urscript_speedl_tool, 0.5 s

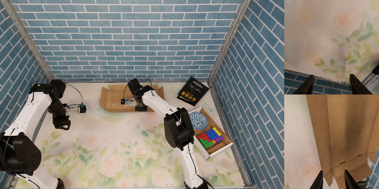R 0 813 588, 2 91 41, 4 -41 91, 34. L -372 727 417, -1 100 -1, 36 -1 -93, 60. Camera 895, 0 77 64, 100 0 0

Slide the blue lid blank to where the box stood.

speedl(in_tool([0.000, 0.000, 0.000, 0.00, 0.00, 0.00]), a=5) # right
rq_move(157) # right
speedl(in_tool([0.000, 0.000, 0.000, 0.00, 0.00, 0.00]), a=5) # left
rq_move(86) # left
